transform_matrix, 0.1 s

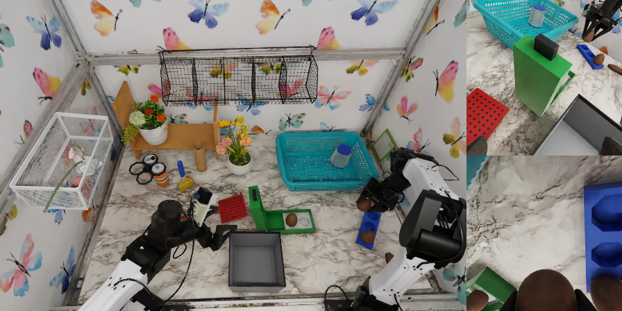R 306 -388 97, 6 26 -96, -68 -70 -23, 41. L 214 91 203, 46 -81 -36, -78 -56 28, 91. Camera -132 63 886, 65 -1 -76, -2 -100 -1
right matrix: 0.732 -0.679 0.061 0.306 -0.668 -0.696 0.262 -0.388 -0.135 -0.232 -0.963 0.097; gripper: 0.041
left matrix: 0.429 -0.778 0.458 0.214 -0.154 -0.563 -0.812 0.091 0.890 0.278 -0.362 0.203; gripper: 0.091

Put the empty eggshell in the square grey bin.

right matrix: 0.806 -0.574 0.146 0.310 -0.569 -0.684 0.456 -0.338 -0.162 -0.451 -0.878 0.121; gripper: 0.036
left matrix: 0.419 -0.784 0.459 0.212 -0.152 -0.559 -0.815 0.091 0.895 0.271 -0.353 0.206
